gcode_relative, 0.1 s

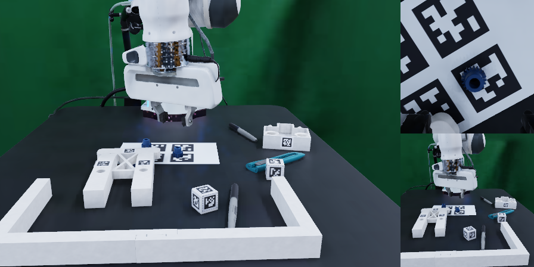R 333 -7 84, -11 8 -99, 57 82 1, 43. Camera 1059 -27 279, -95 9 -30, 10 100 1

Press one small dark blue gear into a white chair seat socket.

G91 G1 X-0.3 Y0.8 Z-7.9 A0.0 B0.0 C0.0 S43.3
